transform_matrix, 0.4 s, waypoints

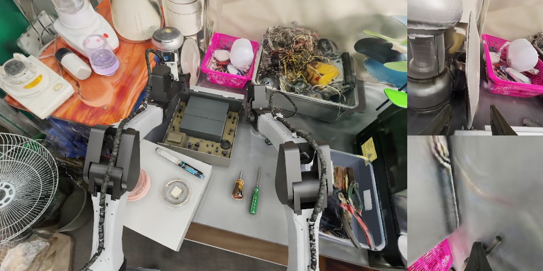R 626 -144 12, 68 -6 -73, -71 14 -69, 1. L 681 137 126, 93 -23 -29, -17 -96 23, 46. Camera 84 9 699, 50 4 -86, 9 -100 1
right matrix: -0.141 -0.715 0.685 0.626 -0.988 0.140 -0.056 -0.144 -0.056 -0.685 -0.726 0.012; gripper: 0.001
left matrix: 0.327 -0.167 0.930 0.681 0.166 -0.959 -0.230 0.137 0.930 0.229 -0.286 0.126; gripper: 0.046

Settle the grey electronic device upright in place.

right matrix: -0.128 -0.730 0.671 0.620 -0.990 0.132 -0.045 -0.147 -0.056 -0.671 -0.740 0.048
left matrix: 0.330 -0.167 0.929 0.680 0.167 -0.958 -0.231 0.137 0.929 0.231 -0.288 0.126; gripper: 0.024
